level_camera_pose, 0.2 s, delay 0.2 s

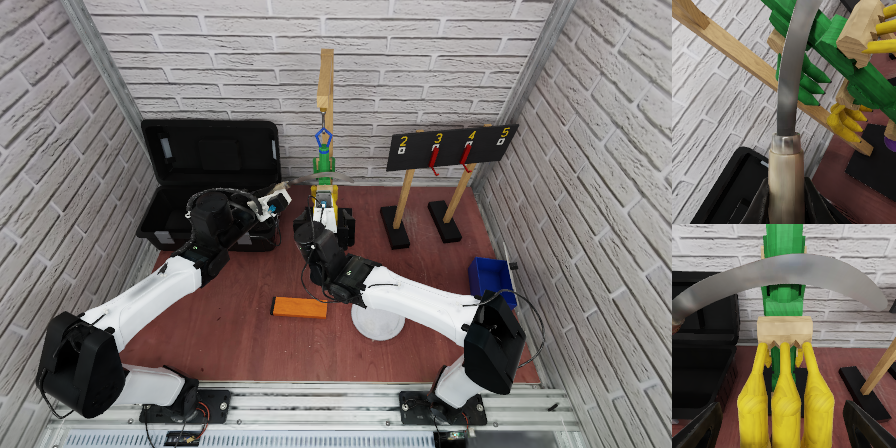R -18 598 497, -2 22 98, 100 -1 3, 89. L -141 577 554, 53 7 84, 50 77 -38, 22. Camera 904, 1 79 62, 100 -1 0
R495650374498522598600499503089 L465644388553507584550577462022

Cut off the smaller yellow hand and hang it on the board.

R496648374497521598600500503086 L465650388553510584550577460000
